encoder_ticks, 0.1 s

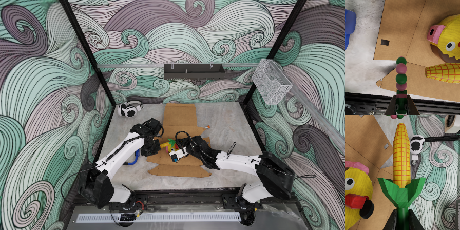R joints 52 87 42 21 5 -84, 286 38 160, 63 67 -40, 33 24 91, 14. L joints -29 80 69 -72 2 -45, 218 174 151, 8 -9 -99, 26 -96 10, 12. Camera -128 62 890, 65 0 -76, -1 -100 -1
2639,3041,2530,2290,2102,1096,14,1720,2961,2831,1227,2073,1537,12

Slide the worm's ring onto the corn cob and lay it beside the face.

2639,3041,2530,2290,2102,1096,0,1715,2982,2868,1220,2085,1521,0
